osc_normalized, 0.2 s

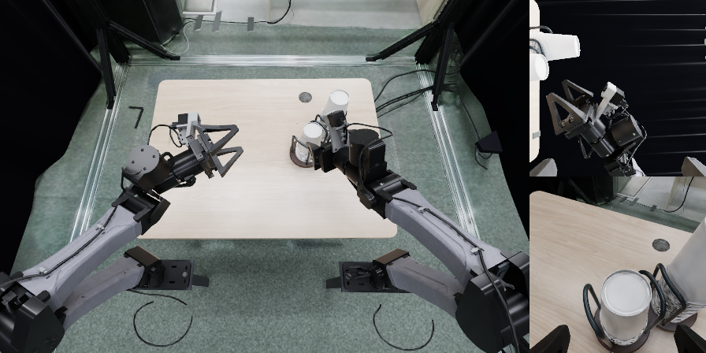R 336 -149 181, 79 38 -49, 43 -90 0, 79. L 262 70 302, 50 -87 3, -4 1 100, 92. Camera -45 -6 837, 38 1 -92, 1 -100 -1

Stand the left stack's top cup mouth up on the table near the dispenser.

[0.077, 0.021, -0.061, -0.029, 0.062, 0.000, -0.73, 0.000, 0.000, 0.000, 0.000, 0.000, 0.000, -1.00]
